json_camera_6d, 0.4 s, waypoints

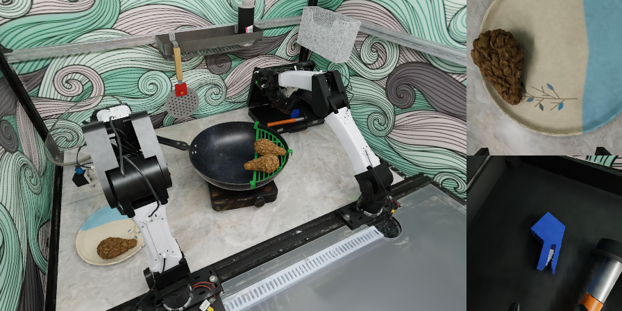R 244 -208 1177, 48 25 84, 71 46 -54, 36. L -290 123 701, -18 87 46, -26 -49 83, 70. Camera 665, -1 -77 -64
{"right": {"position": [0.244, -0.208, 1.177], "rotation": [0.519, -0.854, -0.043, 0.705, 0.456, -0.543], "gripper": 0.036}, "left": {"position": [-0.290, 0.123, 0.701], "rotation": [-0.948, -0.030, -0.316, -0.262, -0.489, 0.832], "gripper": 0.070}}

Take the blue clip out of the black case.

{"right": {"position": [0.244, -0.209, 1.177], "rotation": [0.519, -0.854, -0.044, 0.705, 0.456, -0.543], "gripper": 0.037}, "left": {"position": [-0.310, 0.153, 0.682], "rotation": [-0.733, 0.024, -0.680, -0.610, -0.465, 0.641], "gripper": 0.070}}
